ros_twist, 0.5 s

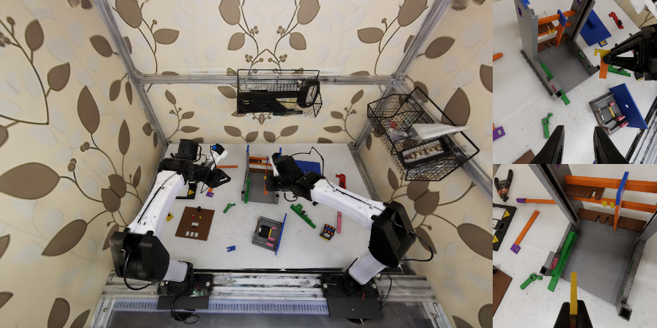R 358 -13 174, 55 42 -73, 27 -91 -32, 4. L 325 161 248, 32 -67 -67, -66 -66 35, 29. Camera -127 70 889, 63 1 -78, 1 -100 -1

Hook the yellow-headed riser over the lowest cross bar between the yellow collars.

right_twist: {linear: {x: 0.073, y: 0.028, z: -0.049}, angular: {x: -0.18, y: -0.38, z: -0.22}}
right_gripper: {position: 0.000}
left_twist: {linear: {x: -0.067, y: 0.124, z: 0.004}, angular: {x: -0.05, y: -0.44, z: -0.03}}
left_gripper: {position: 0.030}
